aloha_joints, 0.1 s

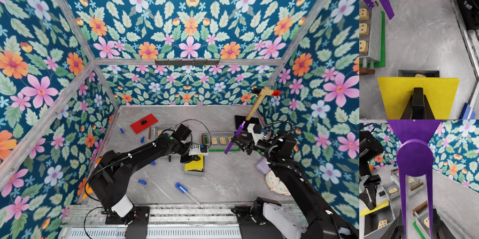R joints -12 58 33 6 -64 -18, 299 -212 254, 59 79 -17, 80 -60 1, 39. L joints -42 97 68 -32 34 47, 237 -28 133, -8 -67 -73, -99 12 0, 12. Camera -44 63 804, 63 0 -77, 0 -100 0
[-0.729, 1.691, 1.186, -0.563, 0.596, 0.821, 0.13, -0.203, 1.021, 0.581, 0.113, -1.109, -0.312, 0.42]

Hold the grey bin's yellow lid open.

[-0.822, 1.772, 1.329, -0.761, 0.411, 0.800, 0.06, -0.209, 1.016, 0.597, 0.087, -1.133, -0.316, 0.41]
